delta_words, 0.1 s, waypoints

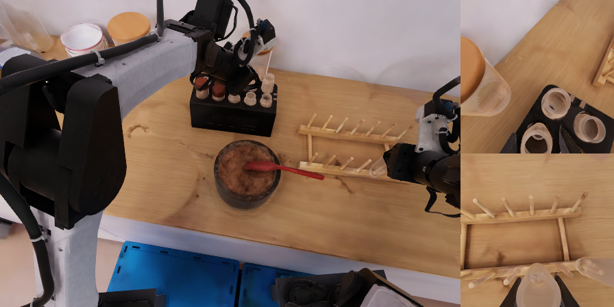R 358 444 231, 13 78 61, 98 -2 -19, 29. L 68 441 435, 65 68 35, 46 1 -89, 37. Camera 556, 3 89 46, 100 -4 0

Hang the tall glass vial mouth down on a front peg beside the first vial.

R near 1 tipaway 0 close 2 L right 0 tipaway 0 close 2
